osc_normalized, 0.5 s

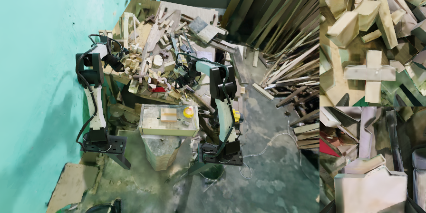R 446 -81 88, 2 39 -92, 67 -69 -28, 78. L 514 319 131, 27 -30 -91, -71 -70 2, 50. Camera -199 13 1020, 45 3 -89, 9 -100 2

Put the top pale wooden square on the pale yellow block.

[0.009, 0.000, 0.009, 0.006, -0.011, 0.008, -0.42, 0.000, 0.000, 0.000, 0.000, 0.000, 0.000, -0.08]
